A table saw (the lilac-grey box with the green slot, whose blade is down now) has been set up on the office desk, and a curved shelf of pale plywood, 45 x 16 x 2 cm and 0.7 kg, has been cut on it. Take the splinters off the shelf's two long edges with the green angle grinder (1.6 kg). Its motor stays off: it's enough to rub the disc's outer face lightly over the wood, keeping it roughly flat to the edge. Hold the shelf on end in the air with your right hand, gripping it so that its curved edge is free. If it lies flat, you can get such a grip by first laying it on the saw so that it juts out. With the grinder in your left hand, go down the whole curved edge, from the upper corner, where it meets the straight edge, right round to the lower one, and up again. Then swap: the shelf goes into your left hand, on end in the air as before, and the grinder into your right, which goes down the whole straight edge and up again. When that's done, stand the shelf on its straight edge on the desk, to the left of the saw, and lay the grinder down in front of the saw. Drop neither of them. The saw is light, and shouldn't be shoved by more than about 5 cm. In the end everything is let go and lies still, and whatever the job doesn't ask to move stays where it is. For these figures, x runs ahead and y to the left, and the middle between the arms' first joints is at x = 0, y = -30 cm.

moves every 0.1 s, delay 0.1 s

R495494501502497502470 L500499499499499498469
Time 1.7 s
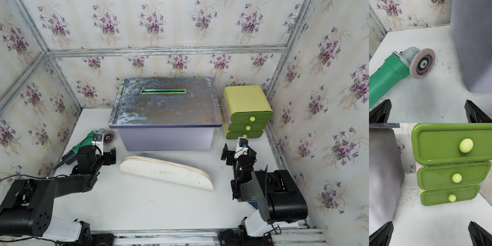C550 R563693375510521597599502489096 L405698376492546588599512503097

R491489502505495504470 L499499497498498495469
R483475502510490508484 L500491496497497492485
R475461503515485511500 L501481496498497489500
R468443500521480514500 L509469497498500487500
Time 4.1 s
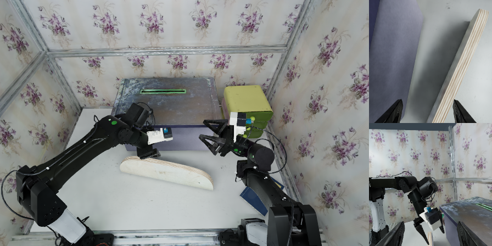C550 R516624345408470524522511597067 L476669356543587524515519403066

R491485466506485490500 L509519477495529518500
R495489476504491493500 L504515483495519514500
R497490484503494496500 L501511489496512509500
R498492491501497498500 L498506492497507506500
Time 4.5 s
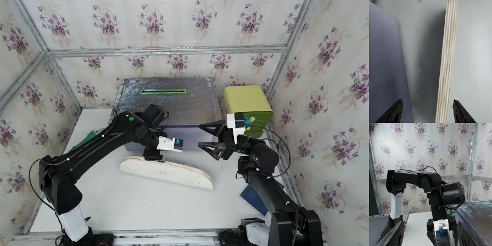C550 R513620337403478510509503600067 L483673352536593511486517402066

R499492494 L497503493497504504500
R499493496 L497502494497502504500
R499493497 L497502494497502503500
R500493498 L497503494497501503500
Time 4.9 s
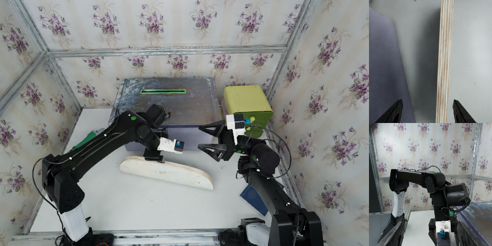C550 R513620335403479508508502600067 L483673351534593510483517403066

R500493498 L497503494497501503500
R500494498 L497503495497501503500
R500497499 L498502497498501502500
L499501498
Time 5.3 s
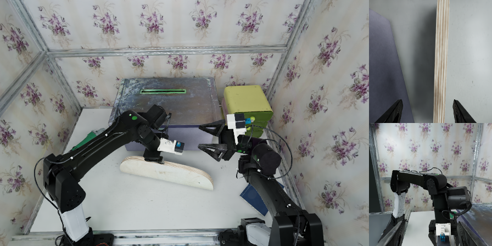C550 R513618334403479507507500600067 L482674350532594508481514403066

hold
hold
hold
hold
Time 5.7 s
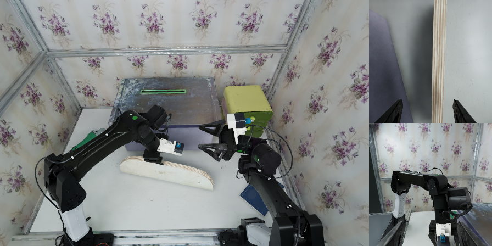C550 R513618334403479507507501600067 L482674350531595507481513403066

L497504499498500502500
L493508496496500504500
L490519496493500507500
L488529496492500510500
L493539498493500508500
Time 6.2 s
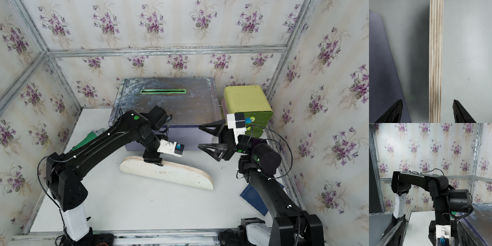C550 R513618334403479507507501600067 L481677349528596503480509403066

L498545499494500506500
L501546498496500504500
L504543500
L504534499
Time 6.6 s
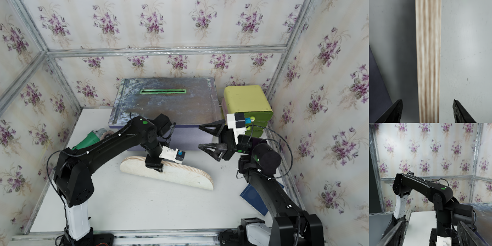C550 R513618334403479507507502600067 L480690348521598497479501402066

L504527498500499500500
L503519498500499500460
L501515498499499501460
L499512498498498501460
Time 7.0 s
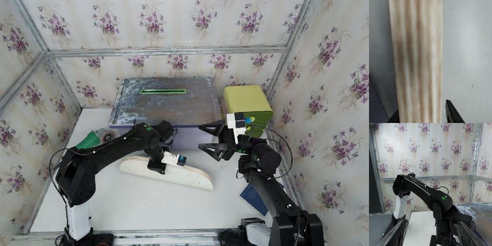C550 R513618334403479507507502600067 L481696347521598497478501402037

L497510497498498502473
L496509496498499502480
L494509495497499503480
L496497494497499501480
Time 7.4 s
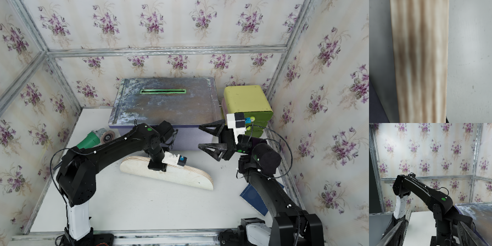C550 R513618334403479507507502600067 L481697347521598497479501402020

L497485493
L504461496499497494490
L511437500501494488490
L526414511505488473490
L542398522509482458490
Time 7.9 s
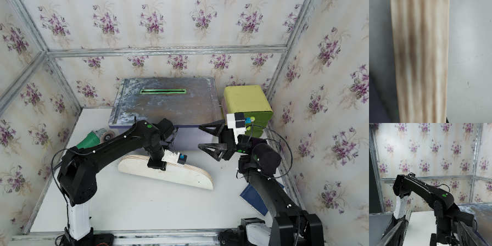C550 R513618334403479507507502600067 L482692347520598495481499402020

L547391524510481448490
L546385528511481443490
L541380527511485440490
L536379524511489439490
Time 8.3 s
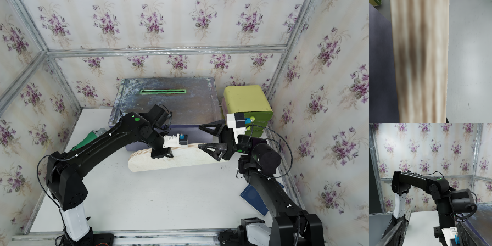C550 R513618334403479507507502600067 L490673354550586508503508400020

L528376516510494438490
L521369510512498438490
L510360503515502438490
L501350496520506437490
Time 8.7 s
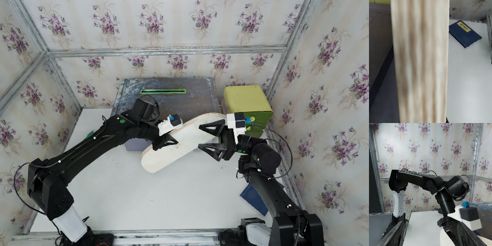C550 R513618334403479507507502600067 L494658360577562518523500403020

L488346485523510439490
L477345474527513441490
L466353459528516445490
L456360445530519448490
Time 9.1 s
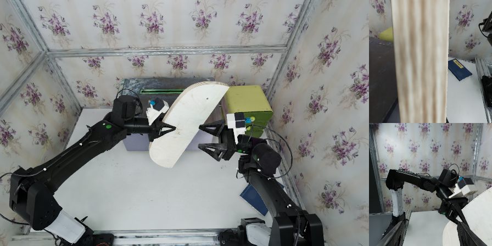C550 R513618334403479507507502600067 L492640363593529524528489405021

L454380430528522454490
L453397417527525459490
L461419412524527466490
L470438410521527473490
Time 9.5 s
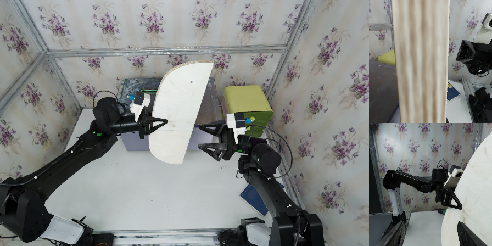C550 R513618334403479507507502600067 L486627359598502518518482403021

L477449419520523479490
L483456432520518484490
L486454451521511486490
L487450468522504487490
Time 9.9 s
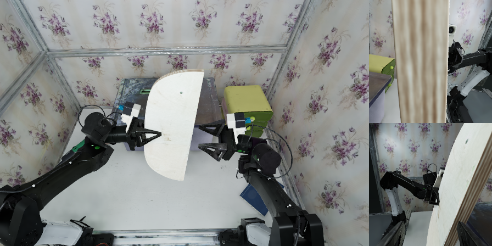C550 R513618334403479507507502600067 L483626344600491498496478403020

L487452476522500487490
L488456479521498488490
L489458481520497489490
L489460483519497489490
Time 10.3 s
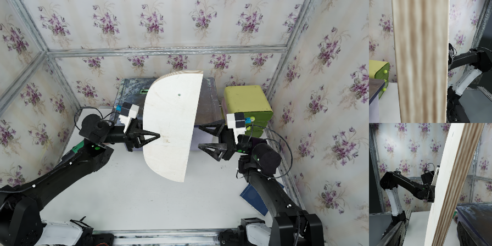C550 R513618334403479507507502600067 L482624341599488494492481402020

L489462484518497489490
L492469489516497491490
L495478494512497493490
L498487500507497495490
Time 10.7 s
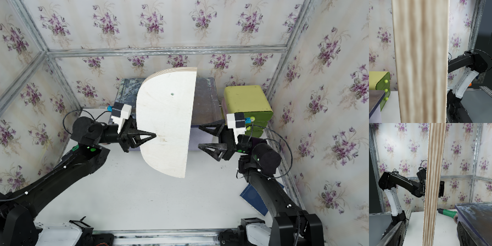C550 R513618334403479507507502600067 L480617337598484492491492401021

L499492504504497496490
L500494505502497497490
L500497505501497498490
L501499505
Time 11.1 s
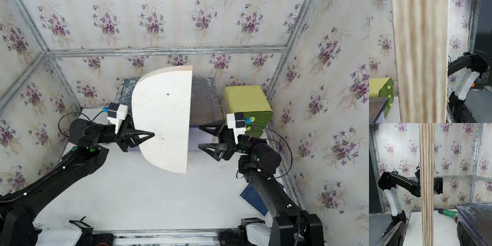C550 R513618334403479507507502600067 L479614336598481492492499400021

L501500505
L501501503
L501502503
L501502502
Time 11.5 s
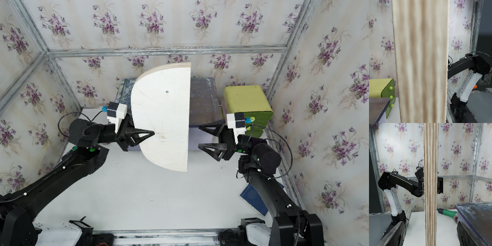C550 R513618334403479507507502600067 L479614337598480494493498400021

L501502502
L501502501
L501502501
hold
